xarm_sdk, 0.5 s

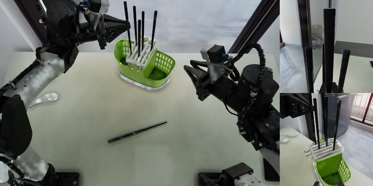R 294 -142 321, 74 62 -25, 65 -76 1, 21. L 427 41 333, 21 -98 1, -98 -21 4, 6. Camera -21 2 840, 41 -1 -91, 0 -100 1
right.set_servo_cartesian([293.7, -142.3, 320.9, 178.2, -75.3, 42.0])
right.set_gripper_position(192)
left.set_servo_cartesian([427.2, 40.5, 332.6, 67.4, -87.8, 34.5])
left.set_gripper_position(57)

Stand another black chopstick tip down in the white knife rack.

right.set_servo_cartesian([278.2, -109.1, 278.8, 164.5, -63.5, 63.8])
right.set_gripper_position(252)
left.set_servo_cartesian([424.8, 31.8, 298.0, 188.4, -88.3, -86.4])
left.set_gripper_position(0)
